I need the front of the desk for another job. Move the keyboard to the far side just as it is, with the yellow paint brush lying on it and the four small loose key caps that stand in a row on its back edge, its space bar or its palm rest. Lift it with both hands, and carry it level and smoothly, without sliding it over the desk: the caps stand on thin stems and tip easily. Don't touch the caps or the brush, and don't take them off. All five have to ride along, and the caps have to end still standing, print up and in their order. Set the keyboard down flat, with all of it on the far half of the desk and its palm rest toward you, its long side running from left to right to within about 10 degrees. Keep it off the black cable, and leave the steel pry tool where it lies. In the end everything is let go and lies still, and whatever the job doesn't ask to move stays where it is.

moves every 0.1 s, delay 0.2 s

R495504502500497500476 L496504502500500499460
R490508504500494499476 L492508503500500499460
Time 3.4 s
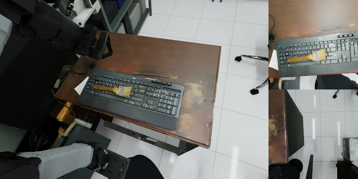C561 R594573268517589542593500463093 L466573318517589541592501460093

R477519508500486499487 L482519508500501497460
R465524512500478497500 L476526511501502496460
R454532516501469496500 L469534515503504493460
R448536521503464495500 L467537519505506492475
R442544525503458495500 L464542524507508491492
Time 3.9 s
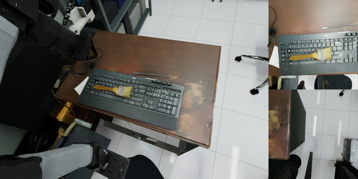C561 R586581270511591540597499476070 L458581320517591538594498465016

R438547528504454496500 L462545528509510490500
R436549530505451496500 L461551531508511490500
R435550531505449496500 L460554532509511490500
R437552532505449497500 L463553531510511490500
R439553531504449498500 L465551529510510490500
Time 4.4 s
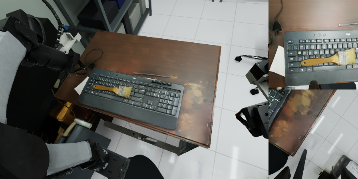C561 R562603276492593537595496531070 L439603327526589537593487466000

R446550527505452498500 L470547526510509490500
R450545524505453499500 L474544523509508491500
R458538519505458500500 L481538518509507492500
R465534515504463501500 L486532515508507492500
R474524509503471501500 L492521512507506493500
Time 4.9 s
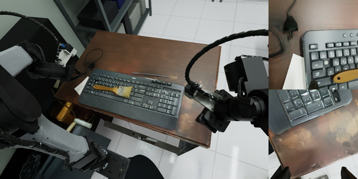C561 R541626285477594525560494580070 L423626335538584538589478461000

R481516505503477502500 L497513509506505494500
R487506503502485502500 L500502508506503496500
R490501501501490503500 L501495507506502497500
R491499499500494503500 L502494505505502497500
R492499499500496503500 L503495503504502496500
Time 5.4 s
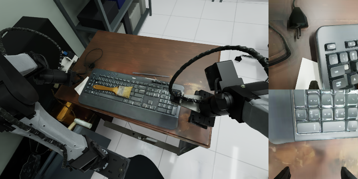C561 R535635288472594519535491593070 L419636337542582539587476457000

R492499499499497503500 L503495502503502496500
R492499498499497503500 L503495502503501496500
R493499498498497503500 L503496502502501496500
R496499499499498502500 L502497501
R498499499 L502499501
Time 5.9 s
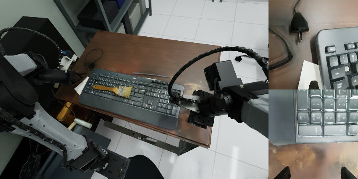C561 R534635288470593519532491594070 L419635338544580542586476455000

L502501499
L502502498
L501502498
hold
hold
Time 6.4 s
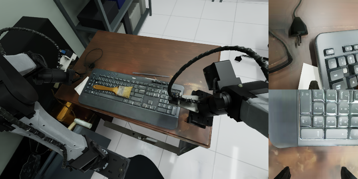C561 R533635288468593518531492595070 L420634339546578543585475454000

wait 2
R498502501 L497503504500498501500
R497506502 L495506509500496502500
R495511502 L496510514501496502500
R495516503 L498513518501495502500
R494519502 L502514519500496502500
R495520501 L506514519500497502500
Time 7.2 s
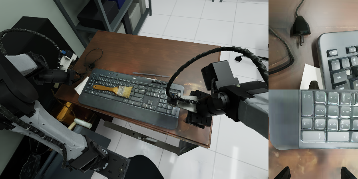C561 R531636289468593518529492595070 L419636340545578543586474456000

R497519499499501499500 L508512517500499502500
R498517499 L508511514
R500515498 L507509511499500502500
R501514497 L506507509
R502513496498502499500 L505506506
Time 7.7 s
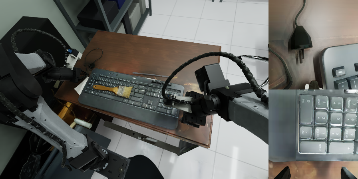C561 R529640290467593518528491596070 L423640346546577543586474456000

R502512496498503499500 L502504505
R502511496498503499500 L500503504
R503510495498502499500 L498503503
R503510495498502499500 L498503502
R503510495498502499500 L499503501
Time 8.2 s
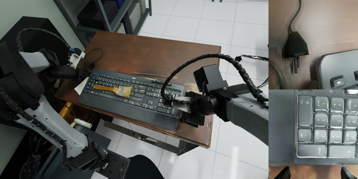C561 R528641290467593519528491596070 L425641347547577543585473456000

R503508496498502499500 L499503501
R502505498 L499503501
R502504498 L500502500
R502502499
hold
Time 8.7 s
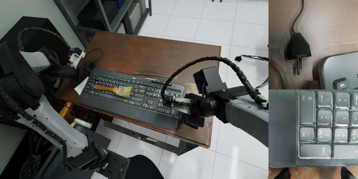C561 R528643289467593517529492595070 L425642348545578543586475456000

R501498502
R501498501
R500498501
hold
R500498501
R500498501
R500498501
hold
hold
R500498501
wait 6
R497498502 L503500498500501499500
R494498503501499501500 L506501497499501498500
R491496507503499502500 L510501494497502497500
R489494510504499504500 L513501492496502495500
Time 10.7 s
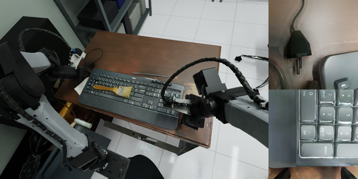C561 R529644289468593517529493595070 L425643348544579542587475457000

R484489516507498506500 L520503486494502492500
R478485521510497509500 L527505480491503489500
R469477528514495513500 L538506470487504484500
R461470536518493516500 L549507461482505480500
R451459543523491520500 L560504453479506475500
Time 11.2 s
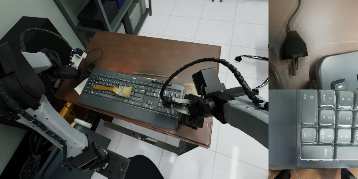C561 R528643289468593517529492595070 L426643347545579542586474456000

R442448551528489524500 L570501446475506470500
R441444552529489525500 L569496449477506470500
R441440553530488525500 L569491453479507469500
R441433552530488525500 L568483455480507469500
R441427551530488526500 L569477454479507468500
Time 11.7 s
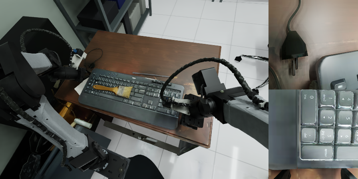C561 R528643289468593517529492595070 L426643347544579543586476456000

R441419551531488526500 L568471456479507469500
R441412551532488526500 L567467458480507469500
R443411551532487527500 L568468460480507469500
R445414550531487527500 L570471461480507469500
R448426550528486527500 L573475463479507469500
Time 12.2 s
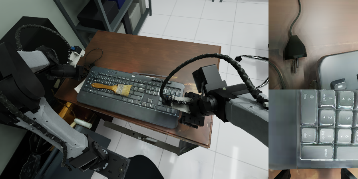C561 R528639290468593518529491595070 L426638348544579544587477456000

R450436550525486527500 L576477466479507469500
R450439552525485528500 L577482468479507469500
R449443553524485529500 L576487470479507469500
R446446552524485529500 L573491468478508470500
R444446550524486530500 L571495467478508470500
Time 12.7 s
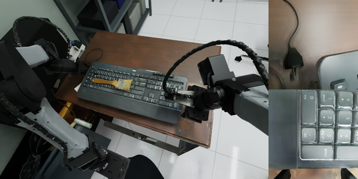C561 R530634293469593520528489595070 L428633351544578544586477455000

R441446546524486530500 L569497464478508470500
R439445543524486530500 L567500460477508470500
R438446542524486530500 L566500459477508470500
R438446542524486530500 L566499459478508470500
R438446542524486530500 L566498459478508470500
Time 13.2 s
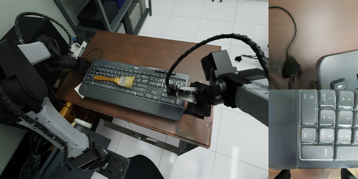C561 R532634296469593520528489595070 L430632353545578544586477454000

R438446542524486530500 L566498459478508470500
R438446542524486530500 L566498459478508470500
R438446542524486530500 L566498459478508470500
R438445543525483530500 L568498461479508470500
R437445545526481530500 L570497464480509470500
R440447548525481530500 L573499470480509471500
R442450550524481531500 L575500476480509471500
R446452554523482531500 L580501484480509472500
R448454556522482531500 L583501488480509472500
R452456559521482531500 L588501493480509473500
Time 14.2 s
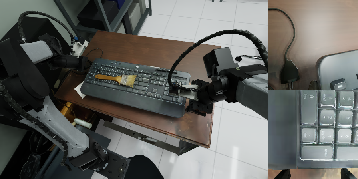C561 R535634299470593519528490596070 L432633356545578544586476454000

R454458561520482531500 L591500497480510473500
R456460563519482531500 L596500501479511474500
R456462563518482531500 L600500502479512474500
R457462563517482531500 L604500500478513475500
R456464561516482531500 L606500496477513475500
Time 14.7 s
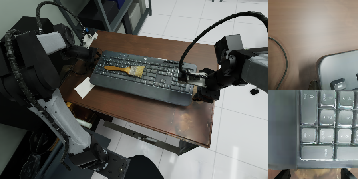C561 R544636311469593518529491595070 L442634369545578543586476454000

R453464560515483531500 L608499495477514476500
R450464558515483531500 L610498495478515476500
R446464555515483531500 L609498493479516477500
R443464552514483532500 L610498490479517477500
R438466547514483532500 L608498485480518477500
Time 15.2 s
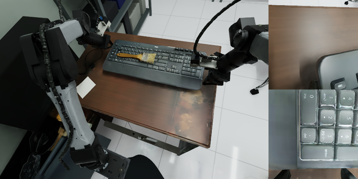C561 R558637328469593517530492595070 L456634387546579541585475454000

R434467544514484532500 L606498481481518478500
R429469538515484532500 L603499475482518478500
R425470536516484531500 L600499473483519478500
R421471533517483531500 L597500469485519478500
R419471533518483531500 L594501467486519479500
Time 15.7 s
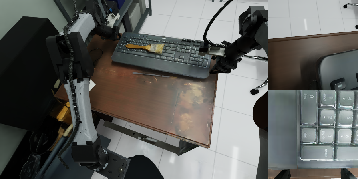C561 R567638340469593518530492595070 L465636399547579540584474453000

R417462531521482530500 L591504462486519479500
R415453531524482530500 L591505463487520479500
R414451530524483530500 L591505463488520478500
R414449529524483529500 L591506462487520478500
R414442529524483529500 L591505462488520478500
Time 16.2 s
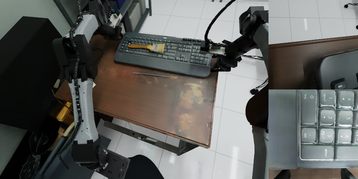C561 R569642343468593519529490595070 L467639401546579540585474454000

R414441528524483529500 L591504461488520478500
R414443528523483529500 L590504460487520478500
R414445527523483529500 L590501460487520478500
R414449527522483528500 L589506456484520479500
R415454526521483528500 L588513453482519479500
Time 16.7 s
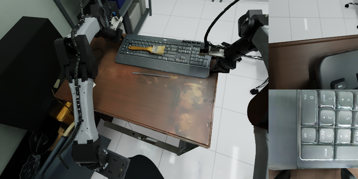C561 R569643343468593520529490595070 L467642402546579540585474454000

R423463522517485525500 L579522454481517482500
R432472519514487523500 L570531455480515484500
R443477514511489519500 L558528462482512487500
R455481509508492516500 L546526469484510490500
R467487504504495512500 L534520478488507493500
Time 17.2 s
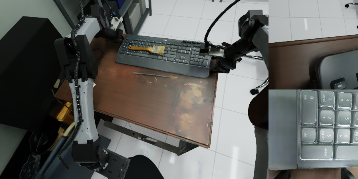C561 R569643343468592520529490595070 L467643402546579540585474454000

R478493499500498507500 L522514487492504496500
R486495497498500505500 L513507494496502498500
R494497494497501502500 L504501501500500500500
R500497493497502501500 L498498504501500501500
R506497491496502500500 L492496506501499501500
R509491485496502500500 L486490503
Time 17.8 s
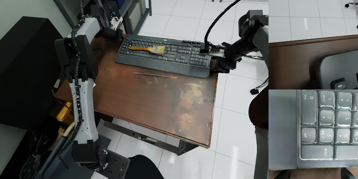C561 R569643343468592520529489595070 L467643402546579540585474454000

R511485480497502500500 L480487501
R511473473 L476483492
R511461472 L470471487
R508453472502500499508 L470456481502500501533
R505452470502499499508 L472444478503501501533
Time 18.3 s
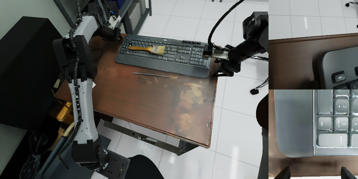C561 R571640336467593516532495595070 L463640401545580539585473455000

R502460467500498500516 L477443478504502500540
R500467465498498500511 L482451479504503500540
R499477471497498501511 L486469481501502500540
R499485477497499501505 L490481484500502500532
R499493484497499501500 L494490491500502500517
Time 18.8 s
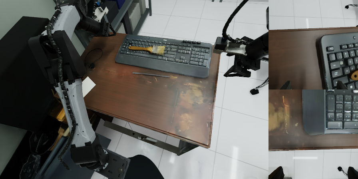C561 R572622327469593520532490594089 L454622393544579541586475456068

R499500487497499501500 L496494494500502500507
R499501491497499501500 L496493498
R499500492 L496492499
R500499493 L496491501503501500500
R500499494 L496491502503501500500
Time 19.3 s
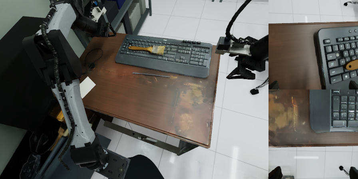C561 R572619324468593519532491594093 L453621390545581539586474455092

R500499495 L496491502503500500500
R500499496 L497492502
R499499497 L498492502
R499499498 L500493502
L500496502
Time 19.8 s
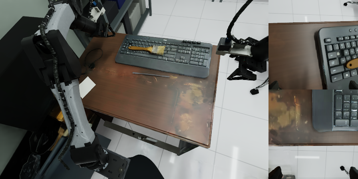C561 R572619323468593518531493595093 L452620390545580539585474455092

L500498502
hold
hold
hold
hold
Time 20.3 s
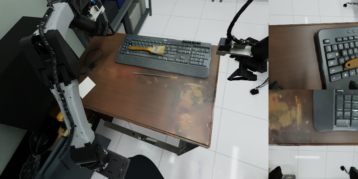C561 R572619322468593517531493595093 L452619390545580540585475454092

hold
hold
hold
hold
hold
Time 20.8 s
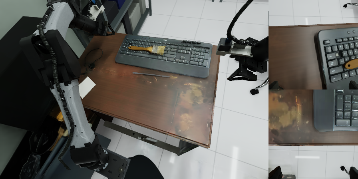C561 R572619322468593517531493595093 L452618390545580541585475454092

hold
hold
hold
hold
hold
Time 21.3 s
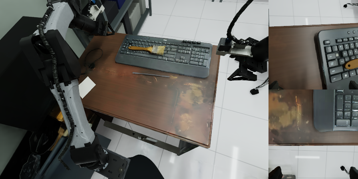C561 R572619322468593517531493595093 L452618390545579541585475454092

done
